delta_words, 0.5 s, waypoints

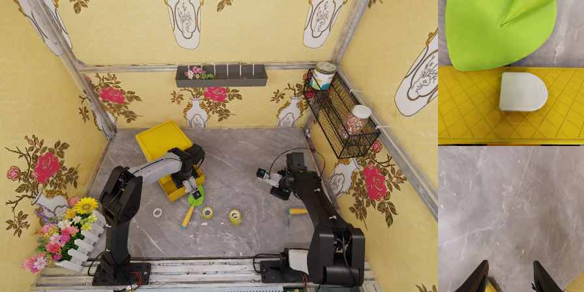R 226 777 429, -18 90 40, 43 -29 85, 51. L -174 833 494, -17 96 23, -81 -1 -58, 53. Camera 885, -1 76 65, 100 2 0

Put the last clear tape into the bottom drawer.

R right 50 down 18 near 50 tipnear 15 ccw 16 tipright 17 close 1 L left 1 down 3 tipnear 1 tipleft 1 open 15
